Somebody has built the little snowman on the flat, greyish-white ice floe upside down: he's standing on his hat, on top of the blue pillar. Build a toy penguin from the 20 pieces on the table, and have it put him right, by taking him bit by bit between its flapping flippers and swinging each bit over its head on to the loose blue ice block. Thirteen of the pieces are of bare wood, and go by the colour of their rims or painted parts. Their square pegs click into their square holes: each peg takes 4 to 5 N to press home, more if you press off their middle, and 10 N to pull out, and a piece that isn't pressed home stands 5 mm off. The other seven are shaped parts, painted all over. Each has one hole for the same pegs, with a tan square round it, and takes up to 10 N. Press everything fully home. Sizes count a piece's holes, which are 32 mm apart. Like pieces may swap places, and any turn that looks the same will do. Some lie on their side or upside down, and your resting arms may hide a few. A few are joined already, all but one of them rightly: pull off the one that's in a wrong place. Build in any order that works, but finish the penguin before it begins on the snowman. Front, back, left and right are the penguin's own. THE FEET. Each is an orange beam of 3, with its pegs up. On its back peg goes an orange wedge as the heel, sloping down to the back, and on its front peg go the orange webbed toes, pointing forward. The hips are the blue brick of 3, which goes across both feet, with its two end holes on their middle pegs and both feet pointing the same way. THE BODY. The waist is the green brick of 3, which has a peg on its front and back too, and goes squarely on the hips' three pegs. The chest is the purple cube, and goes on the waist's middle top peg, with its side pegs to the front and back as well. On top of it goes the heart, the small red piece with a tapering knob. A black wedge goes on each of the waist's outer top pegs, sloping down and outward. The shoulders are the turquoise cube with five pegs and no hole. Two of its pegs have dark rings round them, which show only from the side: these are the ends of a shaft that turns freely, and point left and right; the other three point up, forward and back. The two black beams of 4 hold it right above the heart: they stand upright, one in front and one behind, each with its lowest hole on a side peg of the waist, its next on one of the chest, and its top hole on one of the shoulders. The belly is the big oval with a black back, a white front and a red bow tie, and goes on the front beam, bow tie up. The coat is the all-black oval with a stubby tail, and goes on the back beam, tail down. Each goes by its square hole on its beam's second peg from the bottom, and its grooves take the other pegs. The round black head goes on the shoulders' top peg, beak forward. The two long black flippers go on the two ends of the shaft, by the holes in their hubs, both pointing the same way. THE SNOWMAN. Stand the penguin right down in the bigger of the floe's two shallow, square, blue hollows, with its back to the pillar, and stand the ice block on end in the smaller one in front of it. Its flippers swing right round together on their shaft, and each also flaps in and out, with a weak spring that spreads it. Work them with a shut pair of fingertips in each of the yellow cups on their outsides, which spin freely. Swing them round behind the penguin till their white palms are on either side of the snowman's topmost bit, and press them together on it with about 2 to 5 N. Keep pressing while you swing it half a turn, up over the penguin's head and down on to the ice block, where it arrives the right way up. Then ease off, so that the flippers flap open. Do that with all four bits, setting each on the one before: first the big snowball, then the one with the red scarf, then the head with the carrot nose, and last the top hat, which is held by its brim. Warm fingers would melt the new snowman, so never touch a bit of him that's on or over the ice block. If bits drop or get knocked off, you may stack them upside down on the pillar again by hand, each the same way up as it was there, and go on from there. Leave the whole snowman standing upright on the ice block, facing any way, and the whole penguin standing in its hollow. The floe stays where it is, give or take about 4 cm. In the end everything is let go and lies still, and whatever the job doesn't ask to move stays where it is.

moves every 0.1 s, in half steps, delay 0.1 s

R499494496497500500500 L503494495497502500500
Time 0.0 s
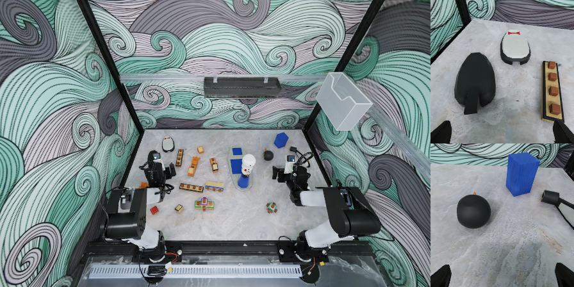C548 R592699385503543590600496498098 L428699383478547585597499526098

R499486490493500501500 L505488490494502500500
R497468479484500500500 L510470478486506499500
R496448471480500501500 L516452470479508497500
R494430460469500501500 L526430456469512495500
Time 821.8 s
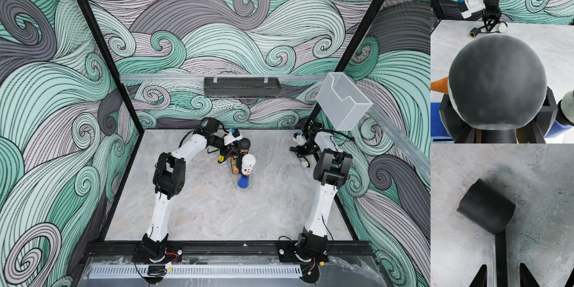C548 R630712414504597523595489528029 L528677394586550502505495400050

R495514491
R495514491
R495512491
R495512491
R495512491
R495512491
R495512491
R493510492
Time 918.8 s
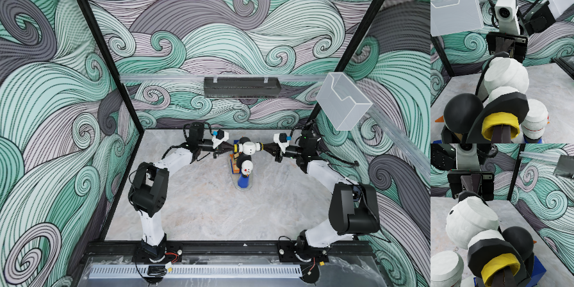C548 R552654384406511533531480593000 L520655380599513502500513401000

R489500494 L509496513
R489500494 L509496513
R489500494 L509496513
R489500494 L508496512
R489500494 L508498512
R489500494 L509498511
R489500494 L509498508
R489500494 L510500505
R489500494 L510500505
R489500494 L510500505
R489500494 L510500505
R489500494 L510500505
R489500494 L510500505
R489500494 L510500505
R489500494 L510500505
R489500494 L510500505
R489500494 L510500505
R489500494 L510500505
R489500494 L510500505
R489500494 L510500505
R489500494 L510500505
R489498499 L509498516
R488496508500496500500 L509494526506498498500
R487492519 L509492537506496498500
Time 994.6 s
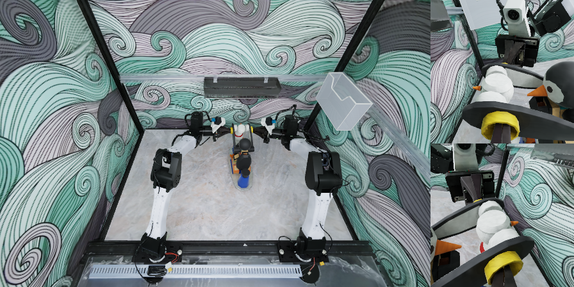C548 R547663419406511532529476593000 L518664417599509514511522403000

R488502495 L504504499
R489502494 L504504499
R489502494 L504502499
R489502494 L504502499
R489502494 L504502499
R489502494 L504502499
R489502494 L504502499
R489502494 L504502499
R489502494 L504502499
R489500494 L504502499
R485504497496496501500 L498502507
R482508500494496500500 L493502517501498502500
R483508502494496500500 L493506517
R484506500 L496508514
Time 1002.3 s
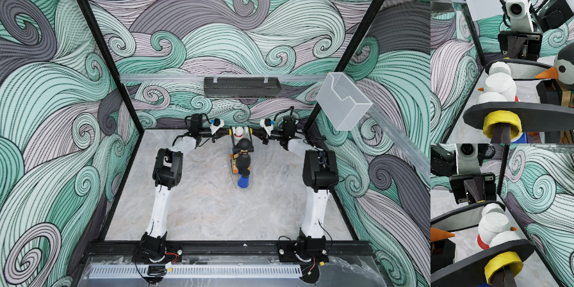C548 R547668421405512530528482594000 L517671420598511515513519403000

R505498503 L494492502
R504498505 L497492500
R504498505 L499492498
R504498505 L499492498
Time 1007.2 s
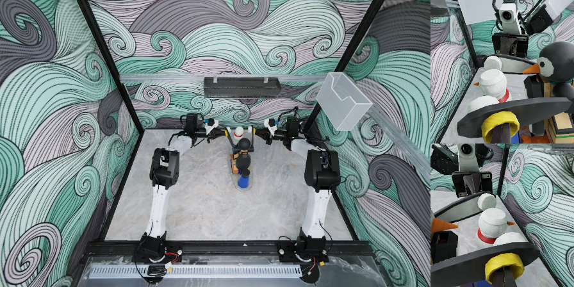C548 R552668421405510529527482594000 L511670418599509507506516402000

R499500496
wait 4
R503492492 L503492503503500500500
R509482487 L507484505504500499500
R508472482501498502500 L507474499506500498500
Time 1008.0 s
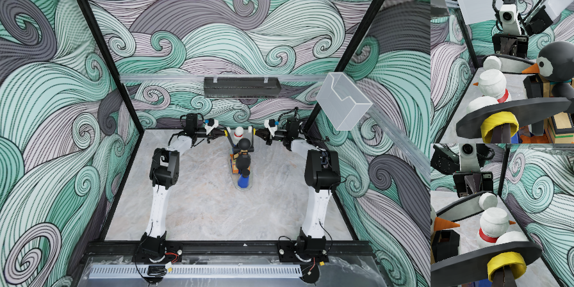C548 R552668420405510529527482595000 L511670418599509507505516401000

R504464480504498502500 L506464495507500499500
R497458476507496502500 L507456486509502498500
R495456473507496502500 L504454480506502498500
R497456469506496500500 L505458475
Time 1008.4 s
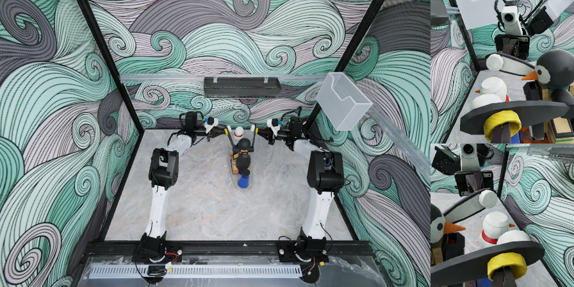C548 R554664418405509530528481594000 L511665417599508507505520402000

R497458466506498500500 L506462471503502500500
R498462464 L508464469
R501466465 L511468467502502499500
R502472466502502499500 L513474463
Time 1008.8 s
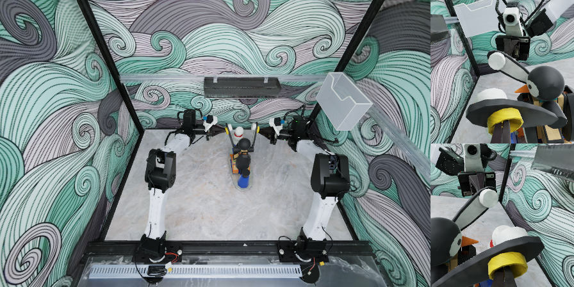C548 R554657413405507529527478594000 L510658412600507506505522403000

R504478465 L514480461
R504482465500508497500 L515482463498500501500
R504484468499510496500 L515484466
R505490472500512494500 L514488467497498503500
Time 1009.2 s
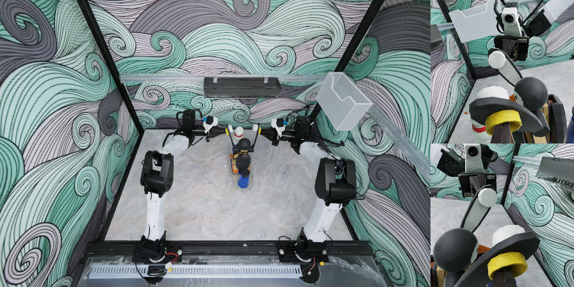C548 R554653406405507529527477594000 L511654405600506505503523403000

R509494477499516493500 L514492470495494504500
R509498477499516493500 L512496471494492505500
R509498474499516493500 L514498470494490505500
R509500471500514494500 L512502468494492505500
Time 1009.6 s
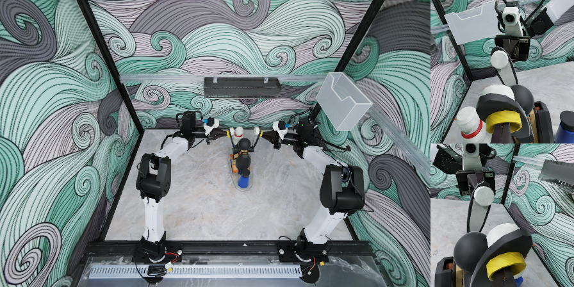C548 R554651399406509532529477593000 L512652399600508505504521402000

R509502468499514496500 L512506468495492504500
R511506467499512496500 L512510468493494504500
R511506467499510496500 L512512465493496504500
R511510467497508497500 L514514467493498504500
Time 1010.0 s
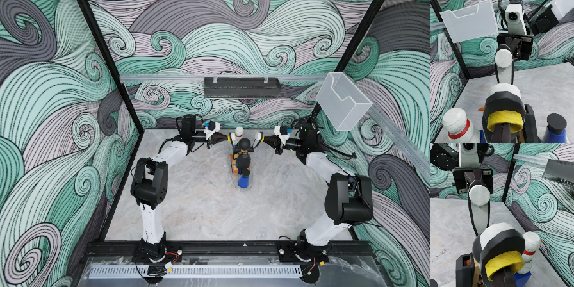C548 R554651392407510535532478592000 L512651392599509506504519402000

R511514467497506497500 L512516465493500504500
R510522465495506497500 L514520464491500502500
R508524464493504498500 L513524463490502504500
R508528464493504498500 L514528464490502504500
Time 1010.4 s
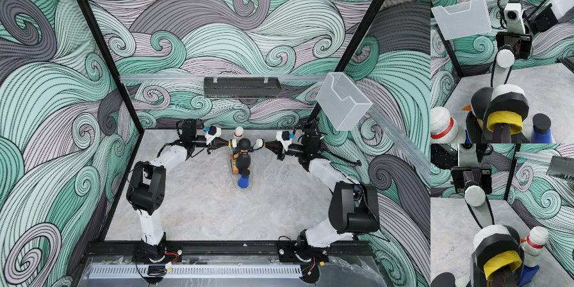C548 R555652386407511536533481592000 L513653385599511505503516401000

R510530465492502499500 L514532467490504504500
R508534467492502499500 L514536467487504503500
R507536468490500501500 L512540468485504505500
R504542470487500500500 L512546471484504503500
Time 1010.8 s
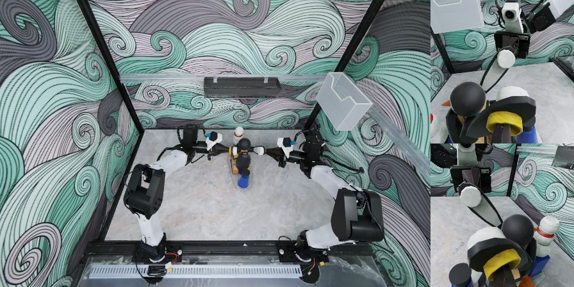C548 R557657379408512536534485593000 L514657379599513502500511401000

R502544475487500500500 L512550474483506504500
R502548477484500500500 L512554477483506504500
R501552480483500502500 L510556478483506504500
R503554485483498502500 L510562481480506504500
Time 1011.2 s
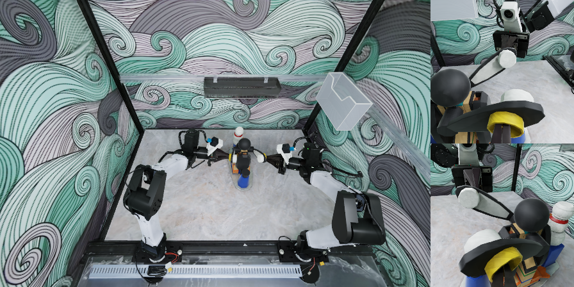C548 R557665374407514535534494594000 L514664374599515499498503400000

R502558487480498501500 L511566482478506506500
R498560491479498503500 L515568487478506506500
R495566491476496503500 L519576489477506507500
R490566495476496503500 L522576492478506508500
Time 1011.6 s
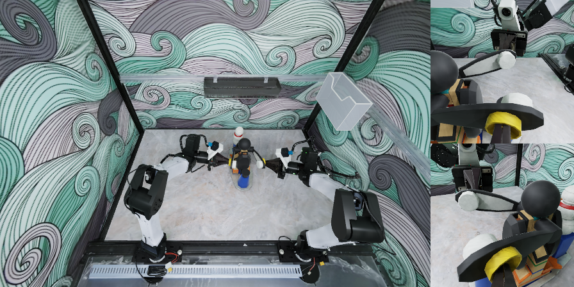C548 R557671371407516533534502594000 L514670371598517496497496400000

R490560501477496501500 L523572496481504509500
R489554502479496500500 L521566500484502509500
R486550502483496499500 L520564504485500507500
R487540503486496499500 L517556507488500508500
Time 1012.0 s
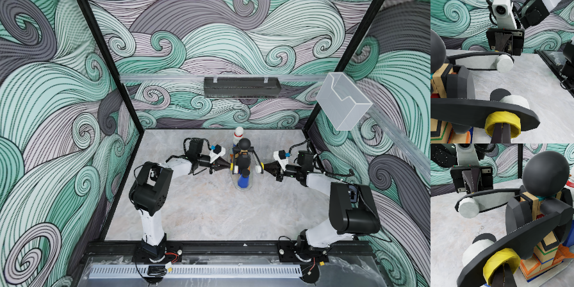C548 R556678371407518531533511594000 L516677370598519493495489401000

R488536505487496498500 L515552508490498506500
R490534506489498499500 L515548508491498508500
R491532508490498498500 L516544510491498508500
R492530509490498498500 L516544510492498507500
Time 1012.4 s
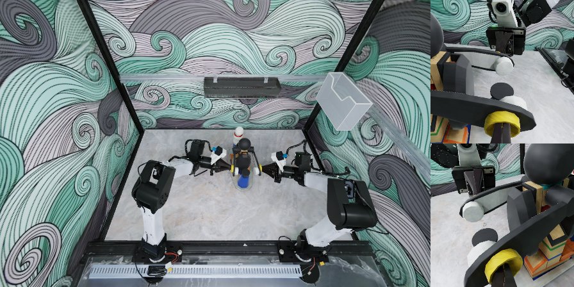C548 R555682371406519529531515594000 L517681370598521493496486401000

R492530509489498496500 L515544511492498507500
R492524509492500497500 L513536509494500505500
R494520508495500497500 L512528508495500504500
R495514507 L512524508
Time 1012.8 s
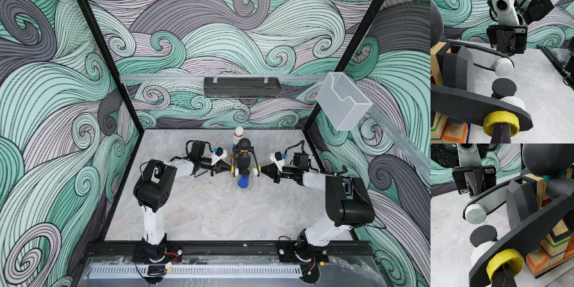C548 R554684372406520527531518594000 L517684371597522494497484401000

R497514508 L514522507
R497514508 L514522507
R497514508 L514522507
R497514508 L512522508
R497514508 L512522508
R497512508 L511520506
R498508507 L508516506
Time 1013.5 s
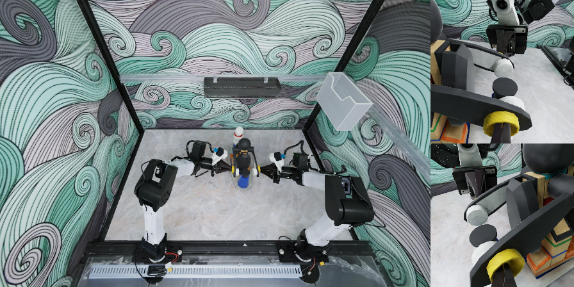C548 R554685372406520527530518593000 L518684371597523493497484401000

R501506504 L507514505
R501504504 L507514505
R501504504 L507514505
R501504504 L507514505
R501504504 L507514505
R501504504 L507514505
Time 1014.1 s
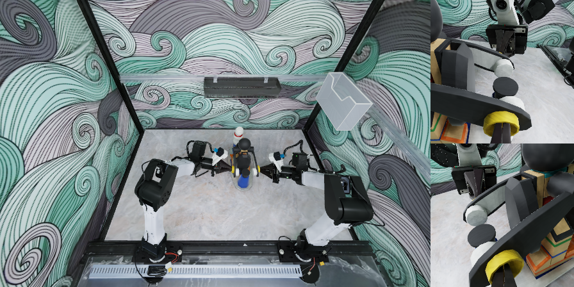C548 R554686372406521527531519593000 L518685371597523493497484401000

L505510503
L501506502
hold
hold
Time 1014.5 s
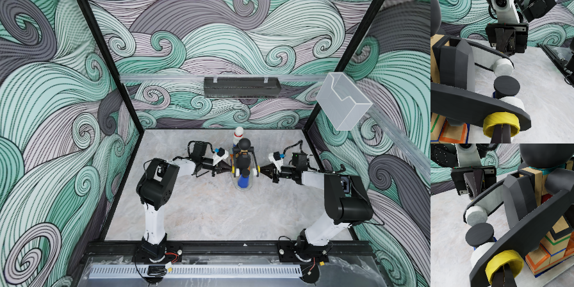C548 R554686372406522527531519593000 L519686371597523493497483402000

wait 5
R498510504497498500500 L504514505497500503500
R494518508 L508524506495500504500
R494518508494498500500 L510524505
R494508500499498498500 L506510500
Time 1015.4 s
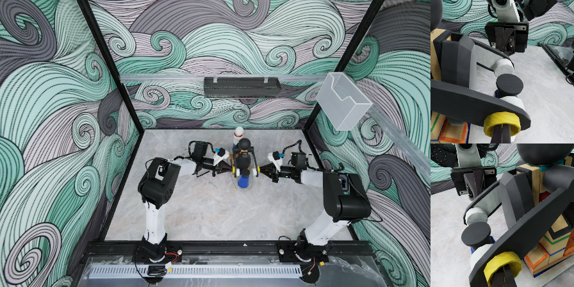C548 R553688373406522526531520593000 L520688372597524493497481402000

R495494497 L505496496501498502500
R495492494 L505492496
R493492495 L505494496
R493492495503500497500 L507494496504498502500
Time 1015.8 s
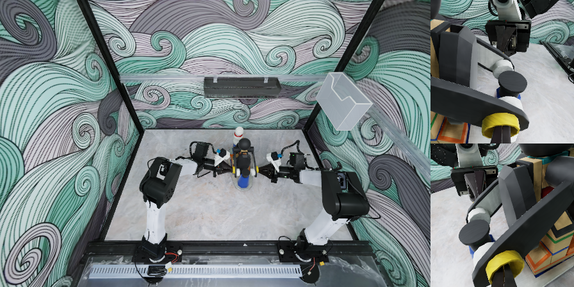C548 R553689374406523525530521593000 L521689372596526493498481402000

R490492495 L509494498505496503500
R489490494504498499500 L512492495507498502500
R488488492 L512490495506500500500
R487486488504494502500 L512484492507502499500
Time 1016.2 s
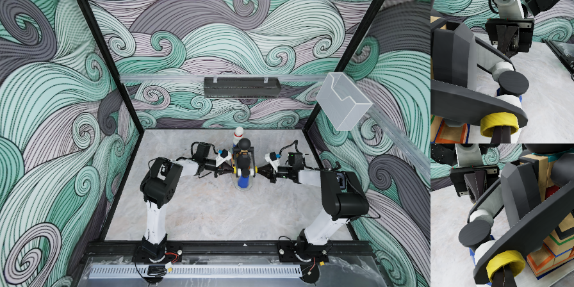C548 R551689373406525525530520593000 L522690372596527494499482402000

R485484486503494503500 L516482491507502499500
R488484486503494503500 L515482490506502498500
R490484488503494503500 L513482491506502498500
R490484488503494503500 L513482491506502498500
R490484488503494503500 L513482491506502498500
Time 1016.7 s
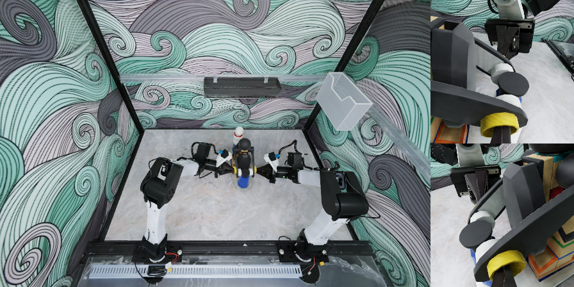C548 R550690373406525524529520593000 L522690372596528494499482402000

R490484488503494503500 L512482492506502498500
R490484488503494503500 L513482491506502498500
R490484488503494503500 L513482491506502498500
R490484488503494503500 L513482491506502498500
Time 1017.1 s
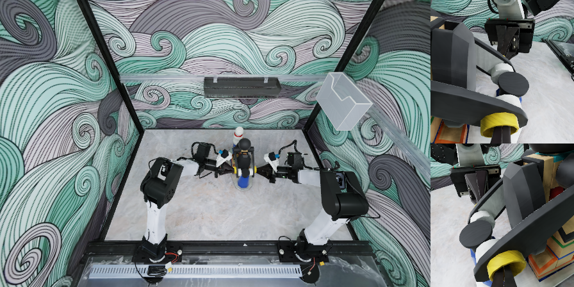C548 R550690373406525524529520594000 L522690372596528494499482402000

R490484488501494504500 L512482492507502496500
R490484488501494504500 L513482491507502496500
R490484488503494503500 L512484492509502498500
R490484488501494504500 L512484492509502498500
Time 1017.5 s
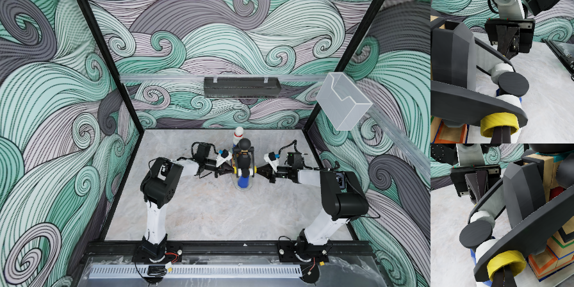C548 R550690373406525524529520594000 L522690372596528494499481402000

R490484488502494506500 L512484492509502498500
R490484488504494505500 L512482492509502498500
R490484488504494505500 L512482492509502498500
R490484488504494505500 L512482492509502498500
R495486491503498503500 L506484495506502498500
R500488494503500503500 L500486497506500498500
R506488498503502503500 L497488500
R506488498 L496488498
R509488498 L493486498503500497500
R511488498 L490486498502502496500
R516486497501504504500 L486484499500502494500
R517486498502504506500 L482482497501504492500
R516486497502502506500 L483482496501504492500
R512486495 L488484495502504493500
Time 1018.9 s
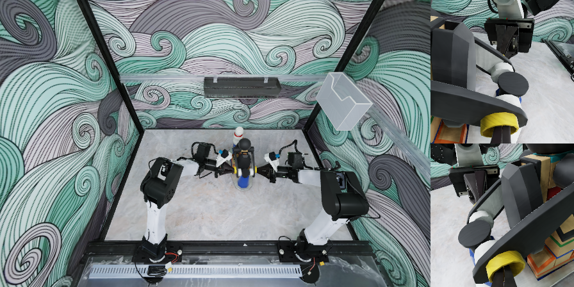C548 R551689374406525525530520593000 L522690372596527494499481402000

R509488492 L488486495500504494500
R508488493 L488486495500504494500
R508488493 L488486495500504494500
R508488493 L486486496
R508488493 L486488496
R508488493 L486488496
R506490492 L487488498
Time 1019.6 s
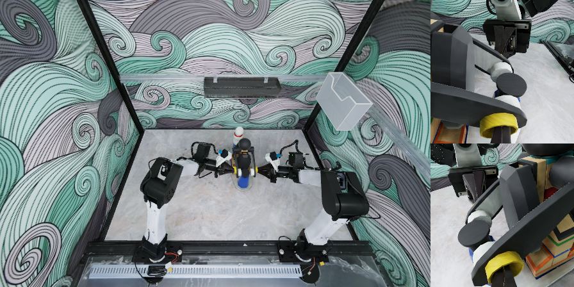C548 R552689374406524525530520593000 L522690372596527493498481402000

R505490493 L487488498
R505492493 L487488498
R503492492 L487488498
R505492493 L487488498
R505492493 L490490498
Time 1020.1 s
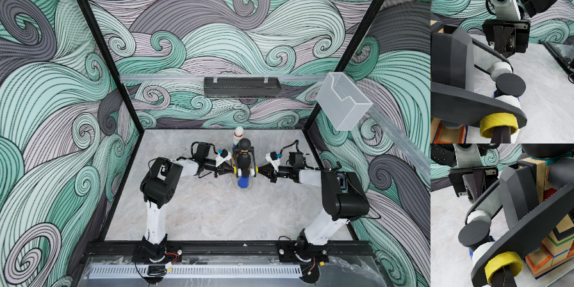C548 R552689374406524525530520593000 L522689371596526492497481402000

R505492493 L492492497
R505492493 L496494495
R505494493 L498494494
R503494495 L499494496
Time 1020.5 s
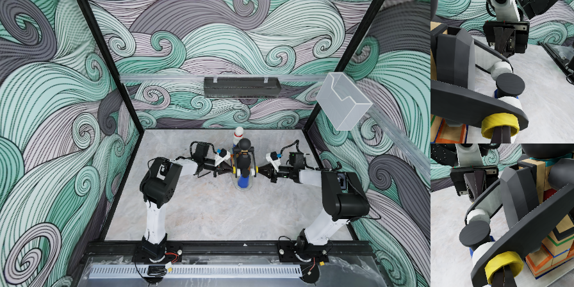C548 R552689373406524525530520593000 L521689372597525492497481402000

R502494496 L497496497
R499496496 L497496497
R499496496 L497496497
R500496497 L497496497
R500496497 L497496497
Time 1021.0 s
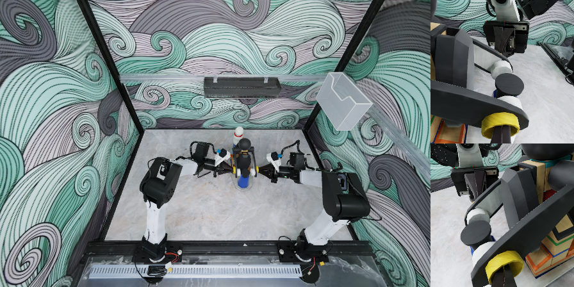C548 R553688373406523526530519593000 L521689371597524491496481402000

R500496497 L497496497
R500496497 L497496497
hold
hold
hold
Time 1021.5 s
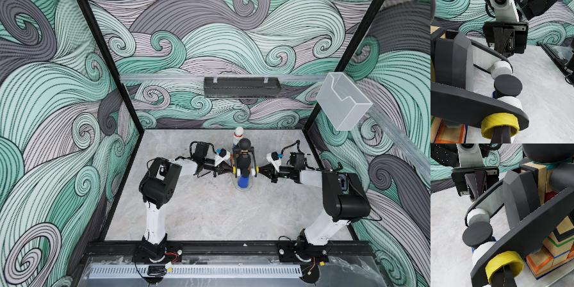C548 R552688373406523525530519594000 L521688371597524492496481402000

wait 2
R498502501 L501502502501498502500
R497502503499502498500 L504504505503496503500
R494502502 L507504505502494506500
R491502502500502497500 L511506506504494507500
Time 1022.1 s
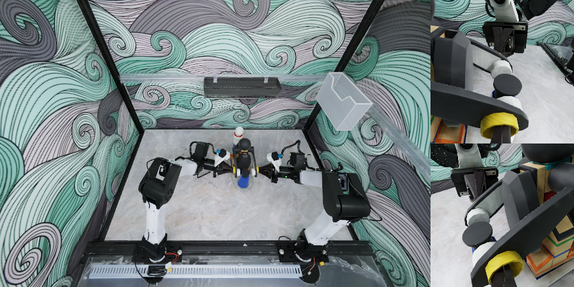C548 R553688373406522525530520593000 L521688371597525492496482402000

R489502502502500496500 L512506505505494506500
R484502500 L515506503504496505500
R482502497502496496500 L520502499504500505500
R482500494502494499500 L522500494
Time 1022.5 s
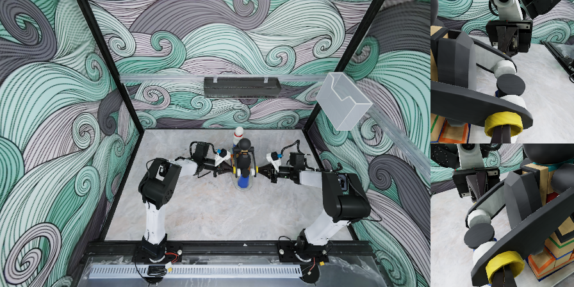C548 R552687373406522525529520593000 L521688372596526494498483401000

R486502496 L519498497504500502500
R490502498 L514498501
R492502499 L511498501
R492502499 L510498502
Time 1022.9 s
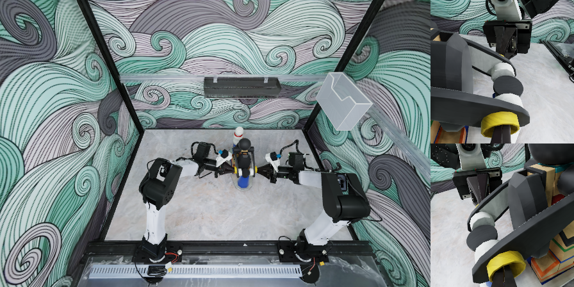C548 R551687372405522524528520594000 L522688371596526493498484401000

R492502499 L510498502
R492502499 L510498502
R492502499 L510498502
R492502499 L510500502
R492502499 L510498502
R492502499 L510498502
R493502501 L510498502
R493502501 L510498502
R493502501 L510498502
R493502501 L510498502
R493502501 L510498502
R493502501 L508498503
R494502500 L507498502
R494502500 L507498502
R493502498 L508498501
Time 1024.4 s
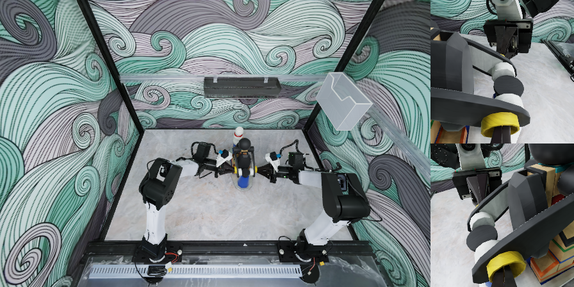C548 R551687372406522524528520594000 L522688371596527494498484401000

R493502498 L508498501
R492490497504498499500 L514484501504502499500
R488476495510496499500 L518470503509504495500
R490468488513496500500 L517460496512504495500
R490458482514496501500 L516450488513504494500
R490444477520496501500 L518434484516506491500
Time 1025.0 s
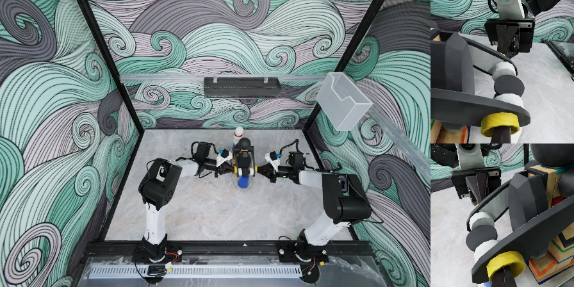C548 R551686373406523525529517594000 L522687371596527495499485401000

R491438474521494503500 L517426480518506490500
R489432475524494503500 L518422481519508489500
R490428479524494503500 L518420484519508489500
R490428485524492503500 L518420490519506489500
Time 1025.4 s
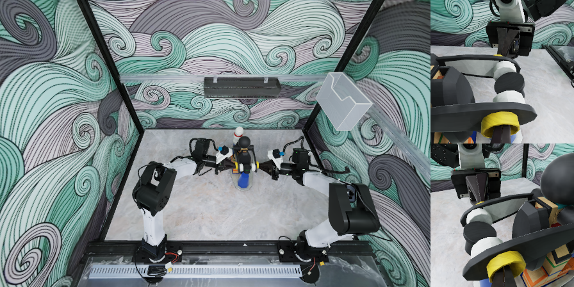C548 R551677372406521528530506595000 L523678371597524497499493400000

R489424491527492503500 L517416496521506487500
R489426502524492503500 L517418507521506487500
R488430508524492503500 L516422513521504487500
R489442515518492503500 L516434521518504490500
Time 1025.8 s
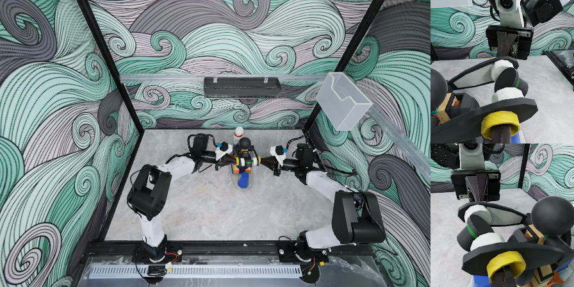C548 R551665373406517531530492595000 L523667371598520499499503400000

R487452519514492504500 L515446524516502491500
R486460520511492504500 L515456529513502491500
R486470520508492503500 L514470528510502494500
R485480510505492503500 L514484519506504495500
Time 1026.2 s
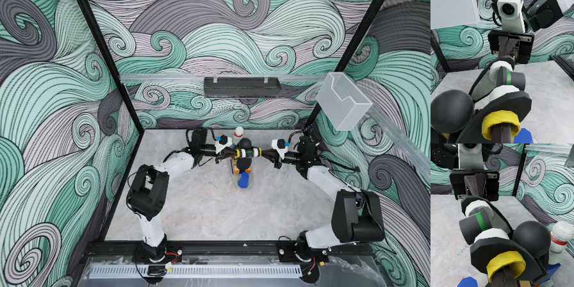C548 R551657378406514533530483594000 L523658376599516503501511401000

R485484510504492502500 L513488518505506496500
R485484510504492502500 L513488518505506496500
R484482512504490502500 L513486521505506496500
R482486507503490503500 L512488516505506496500
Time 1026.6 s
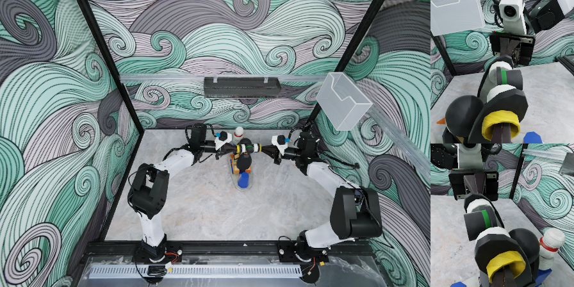C548 R551655381406513533530481593000 L523655379599515505502514401000

R483488499503490503500 L511492506503506497500
R485490492503492503500 L511496501503506497500
R485494489500492503500 L510500496500508497500
R485498486500492503500 L509504495500508497500
